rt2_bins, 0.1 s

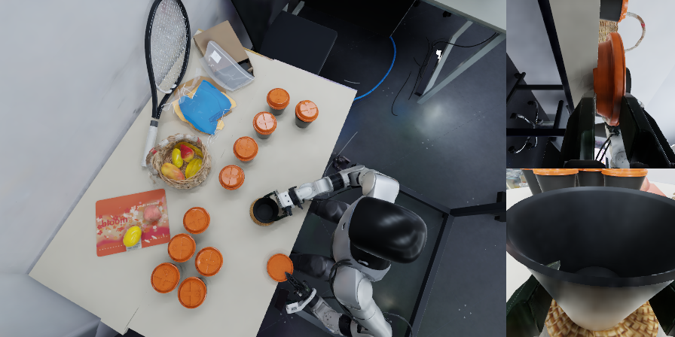R 273 28 37, 66 72 -19, 73 -68 -3, 68. L 114 196 8, 94 -35 0, 0 -1 100, 15. Camera 277 126 955, 11 -24 -96, -91 -41 0

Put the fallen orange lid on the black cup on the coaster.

0 128 128 128 128 128 128 71 128 128 131 128 128 128 229
